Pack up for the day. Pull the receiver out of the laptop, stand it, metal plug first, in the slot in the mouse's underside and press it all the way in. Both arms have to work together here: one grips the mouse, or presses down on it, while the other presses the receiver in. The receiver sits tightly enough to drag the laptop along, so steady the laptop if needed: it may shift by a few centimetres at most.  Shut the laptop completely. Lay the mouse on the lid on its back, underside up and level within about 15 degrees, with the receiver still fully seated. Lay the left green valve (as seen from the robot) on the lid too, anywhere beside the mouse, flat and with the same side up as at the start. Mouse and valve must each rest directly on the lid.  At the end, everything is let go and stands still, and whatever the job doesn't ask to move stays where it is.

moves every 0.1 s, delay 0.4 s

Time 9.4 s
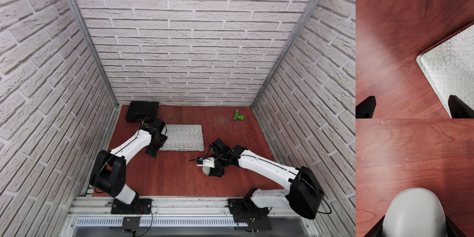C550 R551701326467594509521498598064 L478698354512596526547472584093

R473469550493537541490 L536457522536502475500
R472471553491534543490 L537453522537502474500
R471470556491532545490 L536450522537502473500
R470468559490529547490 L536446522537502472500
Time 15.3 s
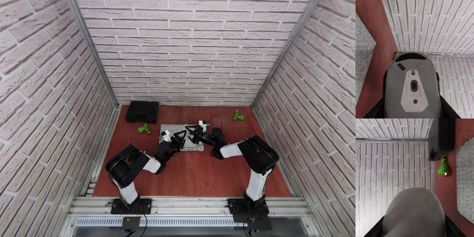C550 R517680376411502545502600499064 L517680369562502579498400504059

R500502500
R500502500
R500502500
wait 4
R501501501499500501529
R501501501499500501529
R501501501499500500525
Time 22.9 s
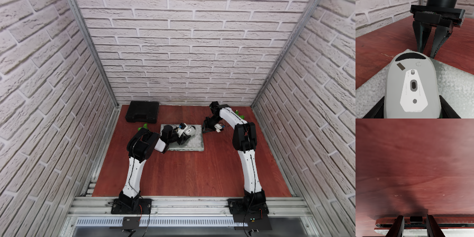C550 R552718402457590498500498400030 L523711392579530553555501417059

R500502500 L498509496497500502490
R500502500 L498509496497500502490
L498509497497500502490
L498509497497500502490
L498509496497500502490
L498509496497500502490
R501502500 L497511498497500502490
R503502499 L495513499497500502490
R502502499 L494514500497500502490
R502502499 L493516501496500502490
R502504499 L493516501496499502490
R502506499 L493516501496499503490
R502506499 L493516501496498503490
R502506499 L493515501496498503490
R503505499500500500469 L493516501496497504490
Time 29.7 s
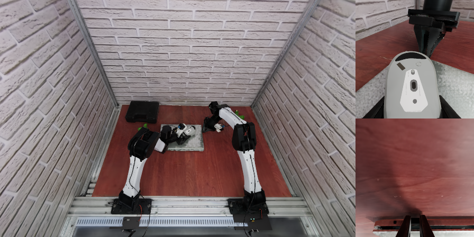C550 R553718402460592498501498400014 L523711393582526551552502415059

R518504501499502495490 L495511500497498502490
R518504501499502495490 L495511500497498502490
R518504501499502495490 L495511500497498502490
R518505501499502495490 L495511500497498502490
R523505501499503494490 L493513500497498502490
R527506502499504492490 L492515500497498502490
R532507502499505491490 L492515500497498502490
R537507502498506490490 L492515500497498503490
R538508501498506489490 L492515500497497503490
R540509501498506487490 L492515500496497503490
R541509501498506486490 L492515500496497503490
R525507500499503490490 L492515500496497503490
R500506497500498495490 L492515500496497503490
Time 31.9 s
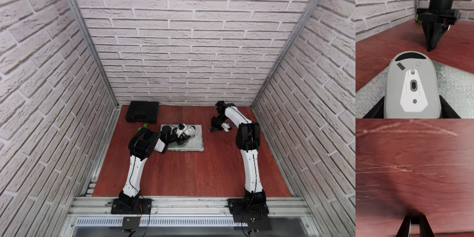C550 R568719403473596500492498400014 L523711393583524550551502414059

R490507497 L492515500496497503490
R490507497 L492515500496497503490
R491507497 L492515500496497503490
R490507497 L492515500496497503490
R491507497 L492515500496497503490
R491507497 L492515500496497503490
R491490497504488503490 L494514500496497503490
R492474497510477505490 L496513500496497503490
R492465497519465508490 L497512500496497503490
R490458499525456511490 L499512500496497503490
R486449507533451514490 L499512500496497503490
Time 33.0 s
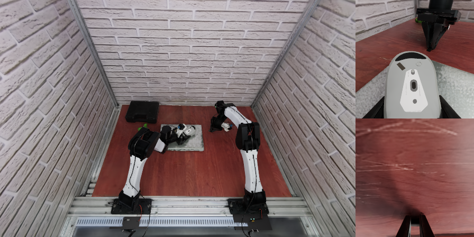C550 R568719403474597500494498400014 L523711392583524550551502414059

R481442518539448517490 L499512500496497503490
R475441520543446517490 L497512501496497503490
R470442519544445516490 L497512502496497503490
R466444517545445515490 L497512501496497503490
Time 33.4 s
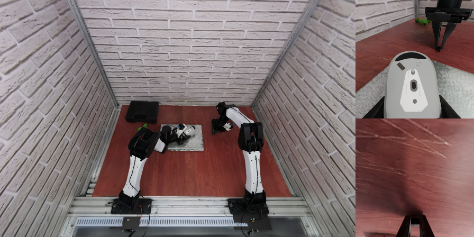C550 R571716397475597499528506404014 L523711392583524550551502414059

R464443517546445515490 L498512501496497503490
R461444516548446514490 L498512501496497503490
R459444515550446513490 L498512501496497503490
R456445514552447511490 L498512501496497503490
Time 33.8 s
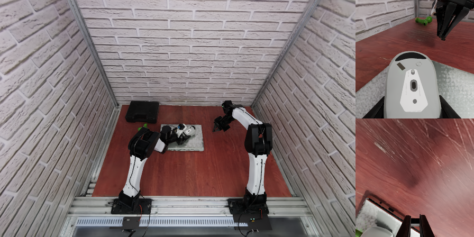C550 R571708397465593510567532433014 L523711392583524550551502414059

R453445514554448511490 L498512501496497503490
R451446513555449510490 L498512501496497503490
R447447512556448510490 L498512501496497503490
R445447511558449509490 L498512501496497503490
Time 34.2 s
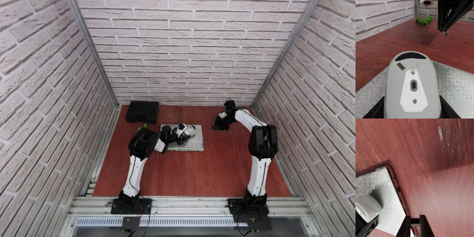C550 R567703397454587519585549482014 L523711392583524550551502414059

R445446510559449509490 L498512501496497503490
R447446508560451508490 L498512501496497503490
R447443508562451508490 L498512501496497503490
R444444505560454508490 L498512501496497503490
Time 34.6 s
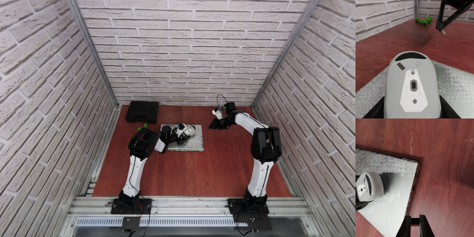C550 R559701398444578527581546537014 L523711393583524550551502414059

R441444503558457508490 L498512501496497503490
R431451502545467510490 L498512501496497503490
R423458501534476511490 L498512501496497503490
R435465501524483512490 L497512501496497503490
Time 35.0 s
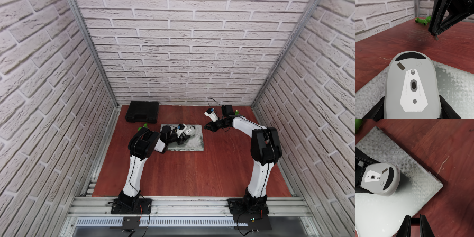C550 R551700398434568532558519579014 L523711393583524550551502414059

R454478501517487512490 L497512501496497503490
R472490502511491511490 L498512501496497503490
R481496504508493510490 L498512501496497503490
R481489502508493510490 L498512501496497503490
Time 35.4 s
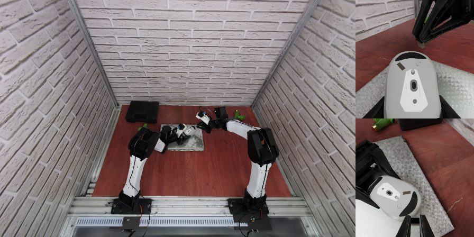C550 R532697397426558534537493593014 L523711393583524550551502414059

R482485500506493510490 L498512501496497503490
R483485498505493509490 L498512501497497503490
R483485497504492509490 L498512501497497503490
R483485496504492509490 L498512501497497503490
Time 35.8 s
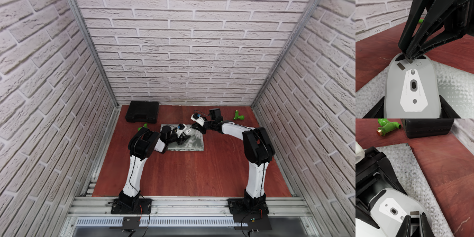C550 R531699399425556536536489593014 L523711393583524550551502414059

R483485496504492509490 L498512501497497503490
R485486496503493509490 L497512501497497503490
R486486495503493508490 L497512501497497503490
R488486494502493507490 L497512501497497503490
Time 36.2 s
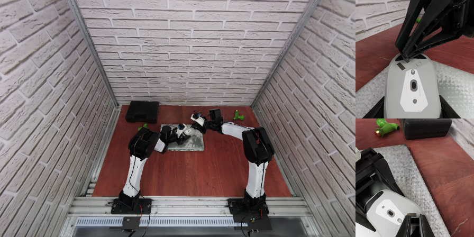C550 R530699399425555537536488592014 L523711393583524550551502414059

R490488494502494505490 L498512501497497503490
R493491495501496504490 L498512501497497503490
R496494498501498502490 L498512501497497503490
R499496499 L498512501497497503490
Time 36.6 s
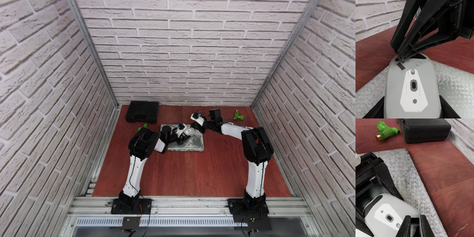C550 R529698400422551536535488593014 L523711393583524550551502414059

R500497500 L498512501497497503490
R501498500 L498512501497497503490
L497512501497497503490
L497512501497497503490
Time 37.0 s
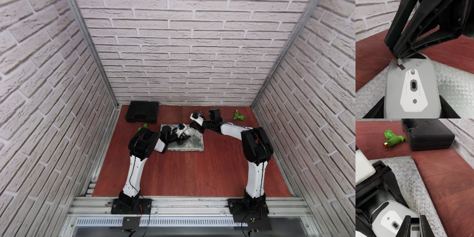C550 R527696398419548533532488594014 L523711393583524550551502414059

L497512501497497503490
L498512501497497503490
L498512501497497503490
L498512501497497503490
L498512501497497503490
L498512501497497503490
L498512501497497503490
R503501500 L497512501497497503490
R505503501 L497512501497497503490
R505503501 L498512501497497503490
R505502502 L498512501497497503490
R504503503 L498512501497497503490
R504502503 L497512501497497503490
R503501503 L498512501497497503490
